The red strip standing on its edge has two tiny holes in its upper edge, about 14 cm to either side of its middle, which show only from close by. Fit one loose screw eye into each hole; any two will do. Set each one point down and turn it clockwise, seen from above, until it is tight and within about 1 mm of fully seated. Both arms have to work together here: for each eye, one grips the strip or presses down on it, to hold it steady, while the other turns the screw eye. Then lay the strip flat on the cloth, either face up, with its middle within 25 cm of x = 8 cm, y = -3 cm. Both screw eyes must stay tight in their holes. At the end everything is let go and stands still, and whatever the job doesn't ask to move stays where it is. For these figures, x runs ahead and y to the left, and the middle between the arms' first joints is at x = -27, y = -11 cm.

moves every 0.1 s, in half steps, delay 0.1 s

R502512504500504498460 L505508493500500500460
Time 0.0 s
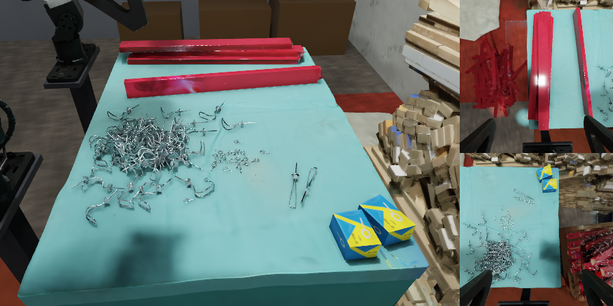C541 R483524326549587500505497400094 L468523463543590501508497400094

R503522508500506496460 L511518485500500500460
R508544517499514490460 L521538472500498502465
R512550523496522478464 L530550459500496500485
R516534519496522474474 L529538467502494496492
R527530512495528470492 L533536469503490492500
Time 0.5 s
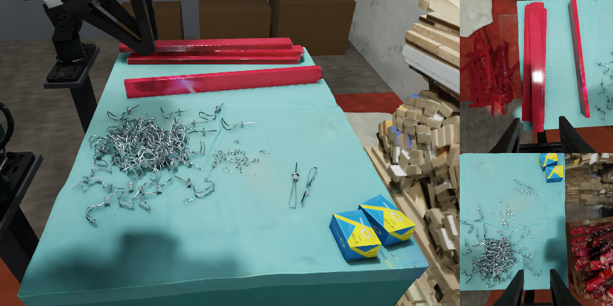C541 R481538331546589498502497400020 L471532456538592497506495400041

R537534511495534466500 L537534468505488489500
R534548515497534468500 L540542460505488491500
R534550515497536466500 L542544460505488491500
R539544512496540462500 L547546461505486489500
R540540514496540460500 L549552463503486492500
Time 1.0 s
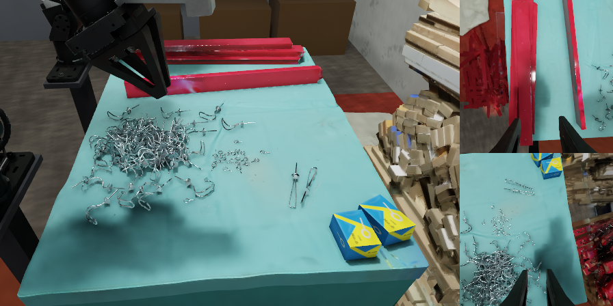C541 R482554336552584487488492401019 L477542446539592499507496400041

R540540514498540460500 L553556461503486494500
R541540512498540458500 L555558461504486496500
R539538512500540460500 L552556459503488494500
R540542514500540460500 L550558459503488494500
R540548516501540464500 L548558459503488494500
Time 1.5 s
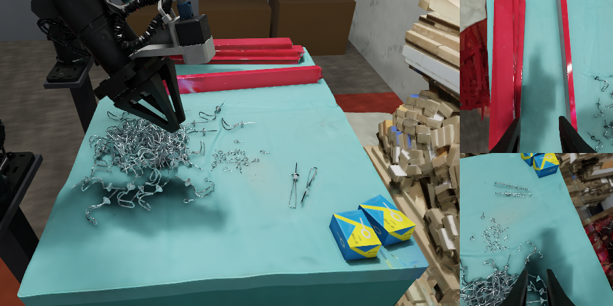C541 R485570341560576474470491405019 L484554436537593501510497401041

R538550517499538464500 L550558457501488494500
R535544511501536466500 L550560457501488494500
R531538507501532466500 L548560457504488496500
R529534505503528470500 L548560455504490496500
R524530504502520474500 L542560460504490496500
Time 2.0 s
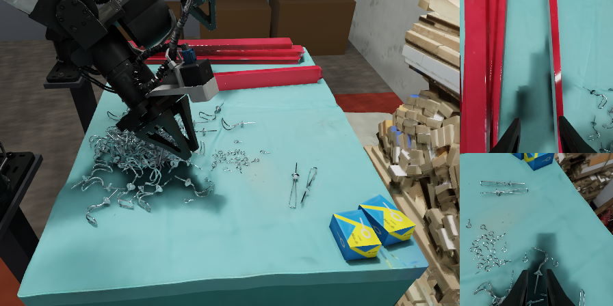C541 R488584344562569463455492411019 L492567426536593502512497401041

R520522502502516478500 L539554466503490494500
R516516500502512480500 L534546475503490494500
R514508501500508484500 L527538483503492494500
R512504499501508488500 L519536490504494496500
R510500499499506488500 L514534497504494496500
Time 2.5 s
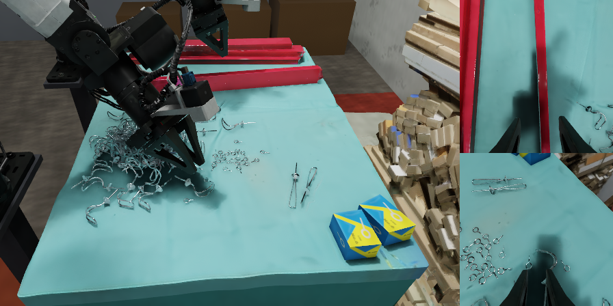C541 R489590345564566461451496413019 L497576420537593502515497401041

R508500497499506490500 L510534499504494498500
R504500496497504492500 L506532499506496497500
R504500496497504494500 L506528499506496497500
R502500496497504494500 L504524500506498497500
R502500496497504494500 L504524502
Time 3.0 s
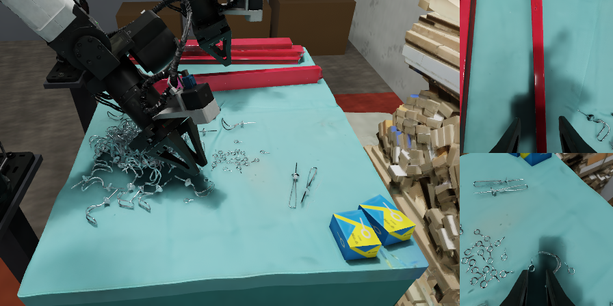C541 R490591345565565461451497413019 L499580419538593502516496401041

R501498494497504494500 L502526504
R501496494496504496500 L500526504506496499500
R502496496496504496500 L498520504506496499500
R502496496496504496500 L498516504506498499500
R502496496498504496500 L500512504
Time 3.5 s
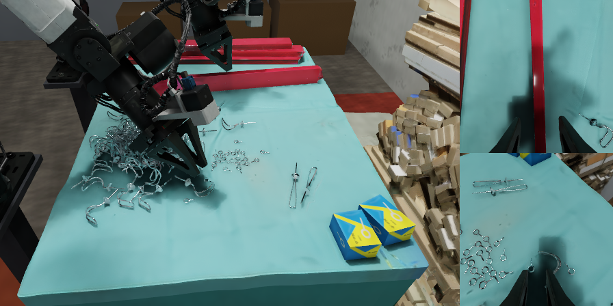C541 R490591345565565460450497413019 L499582419538592502516496401041

R502496498 L499512506
R502496500 L499512506
L499512506506498501500
L498510504
L498506502
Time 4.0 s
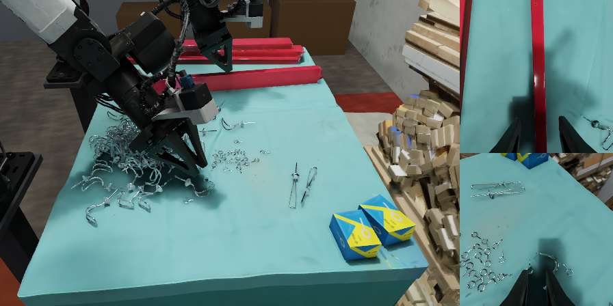C541 R490591344566563459449497414019 L499584419538592504517498401041

hold
hold
hold
hold
hold
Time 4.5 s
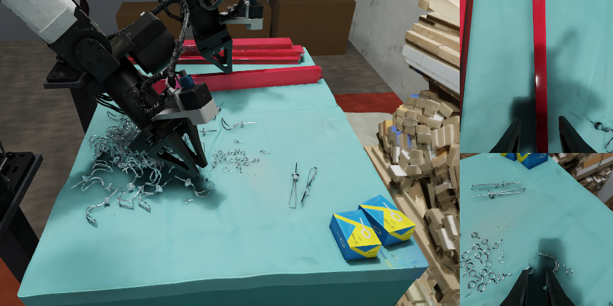C541 R490591344566563459449497414019 L499584419538592505517499401041

R509504505 L500510498
R517508512 L501520494
R517510512 L501532494500502500495
R517504512 L502534496500502500495
R517494510503500494500 L502524498
R517494510503500494500 L508516497498500496494
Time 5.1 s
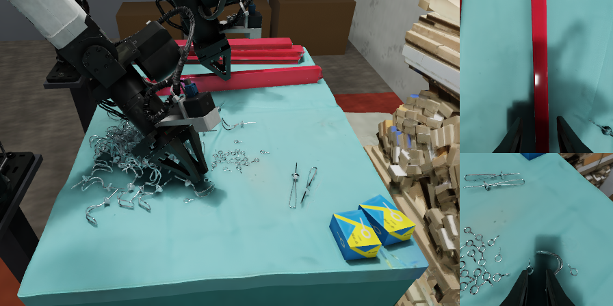C541 R490595345564564458449495414019 L498589419536593506517500401037

R515498509504500496500 L508512497498500496494
R513502507 L506512497498500498490
R511506505 L504510498498500498493
R508508503 L504506498
R504510504 L504502498
